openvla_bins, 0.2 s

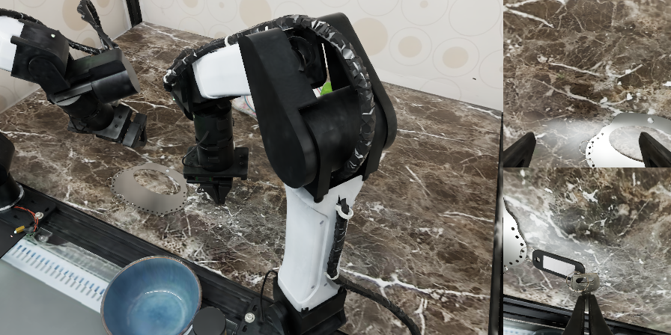R -56 51 690, 1 72 70, 100 2 -3, 6. L -263 -66 782, 12 29 95, 95 26 -20, 94. Camera 592, 1 -70 -71

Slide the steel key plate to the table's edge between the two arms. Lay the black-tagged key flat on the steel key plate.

111 126 132 128 129 129 2 116 116 137 127 129 131 255
